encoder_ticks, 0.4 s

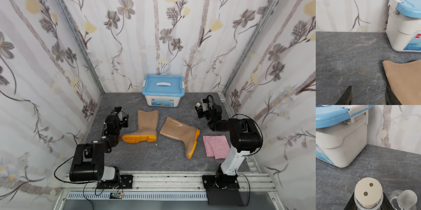R joints -1 106 45 41 -22 -5, 482 -251 114, 88 36 -32, 36 -93 -4, 31. L joints 2 81 26 33 10 -1, 390 295 132, 92 -12 -37, -10 -99 7, 45. Camera -134 51 882, 64 1 -77, 0 -100 -1
2038,3252,2561,2514,1801,1986,31,2071,2966,2340,2425,2157,2035,45

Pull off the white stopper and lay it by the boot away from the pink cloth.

2039,3118,2701,2238,1623,1911,20,2066,2897,2535,2119,2416,2190,44
